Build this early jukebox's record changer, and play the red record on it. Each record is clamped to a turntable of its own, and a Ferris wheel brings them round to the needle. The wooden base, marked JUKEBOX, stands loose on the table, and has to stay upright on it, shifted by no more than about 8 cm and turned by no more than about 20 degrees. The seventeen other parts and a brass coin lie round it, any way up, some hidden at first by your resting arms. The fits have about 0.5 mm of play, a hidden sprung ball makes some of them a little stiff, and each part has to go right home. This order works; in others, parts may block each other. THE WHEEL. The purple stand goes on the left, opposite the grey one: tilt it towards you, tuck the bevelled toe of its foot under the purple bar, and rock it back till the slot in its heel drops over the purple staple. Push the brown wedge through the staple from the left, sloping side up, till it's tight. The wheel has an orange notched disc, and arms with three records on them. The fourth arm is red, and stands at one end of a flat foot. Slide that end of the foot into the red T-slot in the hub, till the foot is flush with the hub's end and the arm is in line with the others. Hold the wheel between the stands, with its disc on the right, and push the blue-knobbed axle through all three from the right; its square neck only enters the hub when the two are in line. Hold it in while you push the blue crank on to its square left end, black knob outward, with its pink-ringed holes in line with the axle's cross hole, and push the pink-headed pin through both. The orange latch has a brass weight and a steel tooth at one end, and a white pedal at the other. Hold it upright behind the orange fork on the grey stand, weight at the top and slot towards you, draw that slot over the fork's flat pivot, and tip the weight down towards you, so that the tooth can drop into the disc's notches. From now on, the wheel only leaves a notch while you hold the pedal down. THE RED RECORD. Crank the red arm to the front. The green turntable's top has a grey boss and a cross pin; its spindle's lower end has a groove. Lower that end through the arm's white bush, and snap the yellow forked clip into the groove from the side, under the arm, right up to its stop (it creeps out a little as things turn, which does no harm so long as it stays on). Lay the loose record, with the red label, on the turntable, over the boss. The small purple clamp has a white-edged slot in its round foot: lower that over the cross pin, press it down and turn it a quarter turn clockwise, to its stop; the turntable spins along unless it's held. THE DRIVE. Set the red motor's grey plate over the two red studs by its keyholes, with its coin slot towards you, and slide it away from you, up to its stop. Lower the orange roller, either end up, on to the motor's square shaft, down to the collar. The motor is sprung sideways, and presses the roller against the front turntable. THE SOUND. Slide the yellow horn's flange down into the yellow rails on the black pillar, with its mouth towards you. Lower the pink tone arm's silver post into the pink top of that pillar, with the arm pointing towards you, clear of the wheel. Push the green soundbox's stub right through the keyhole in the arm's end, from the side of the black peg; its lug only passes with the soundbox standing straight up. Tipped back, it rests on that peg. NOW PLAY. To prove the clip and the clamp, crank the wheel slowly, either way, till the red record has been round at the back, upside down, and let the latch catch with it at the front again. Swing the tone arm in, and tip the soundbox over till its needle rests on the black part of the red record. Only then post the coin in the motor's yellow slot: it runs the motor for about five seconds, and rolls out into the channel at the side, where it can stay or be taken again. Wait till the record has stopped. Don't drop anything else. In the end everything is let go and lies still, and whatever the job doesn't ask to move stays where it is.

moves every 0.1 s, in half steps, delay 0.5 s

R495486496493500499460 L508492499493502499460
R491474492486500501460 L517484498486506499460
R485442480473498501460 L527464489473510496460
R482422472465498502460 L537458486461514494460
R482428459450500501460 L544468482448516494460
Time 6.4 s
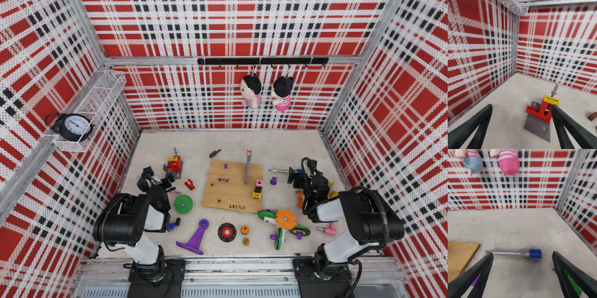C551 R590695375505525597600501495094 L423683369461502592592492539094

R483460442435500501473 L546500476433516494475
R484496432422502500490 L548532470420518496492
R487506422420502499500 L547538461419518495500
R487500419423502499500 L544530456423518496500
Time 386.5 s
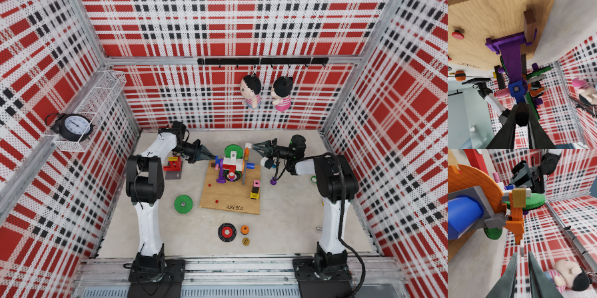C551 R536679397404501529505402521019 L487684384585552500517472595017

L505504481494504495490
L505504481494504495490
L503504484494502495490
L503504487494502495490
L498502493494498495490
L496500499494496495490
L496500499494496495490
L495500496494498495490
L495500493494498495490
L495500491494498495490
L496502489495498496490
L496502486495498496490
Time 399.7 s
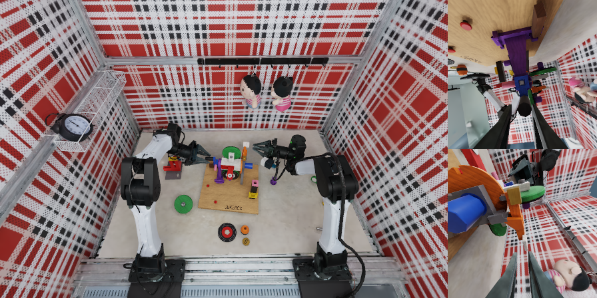C551 R536679397404501529505402521019 L484682381587550501513476596033

R467442455508520496500 L494534485487504500500
R469472469503516497500 L498534490489504501500
R472480471500518497540 L499534492489504501500
R473480473497522497540 L501534493489502501500
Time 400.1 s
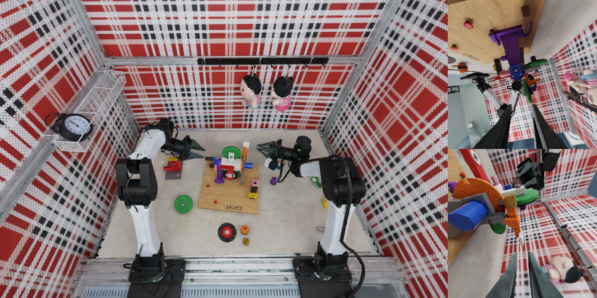C551 R540674393405501532506402520019 L477674383587549504511471595033

R468468463498526496540 L498530496492502501500
R475472474500520497535 L498518496
R468488476493524502526 L498512496
R461516475482530506509 L501508496
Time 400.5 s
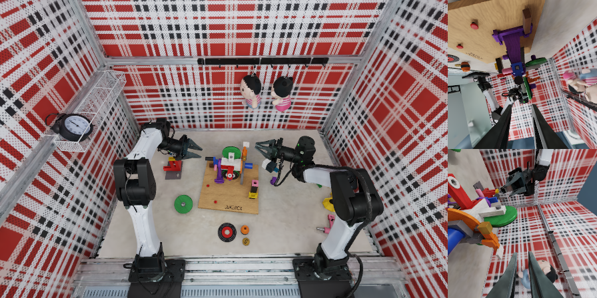C551 R535661384407498537506401511028 L475673382587549504512472595033

R467530480478526505500 L500506497
R459526477473528511500 L500504497
R458526481470536517500
R472530490473532514500
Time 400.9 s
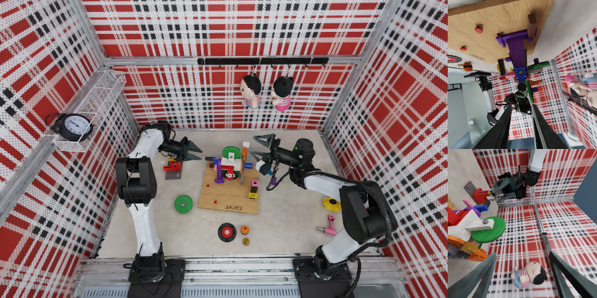C551 R530652377410496544508401507088 L475676382587550501513475596033

R461530481472532518500
R465524486472538521500
R476520491476534519500
R466520482475534521500
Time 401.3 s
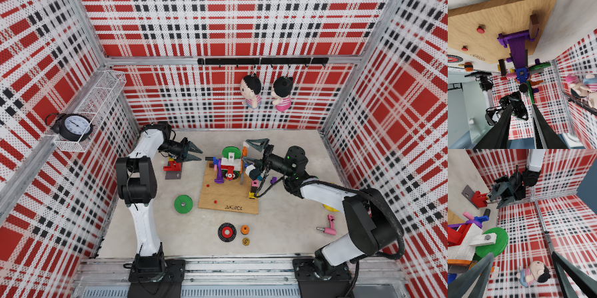C551 R522654372415498553512402515092 L475677381587550501513476596033

R467522483472538524500
R475522490476534519500
R464532484473534520500
R462538487469538521500
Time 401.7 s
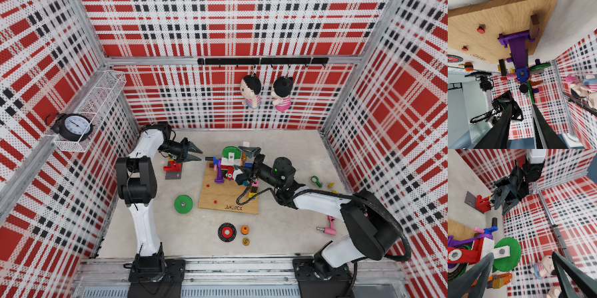C551 R512659366422502562520406528092 L475677381587550500513476596033

R473532496475534518500
R459526487472534521500
R457524486471538523500
R467522493475534518500
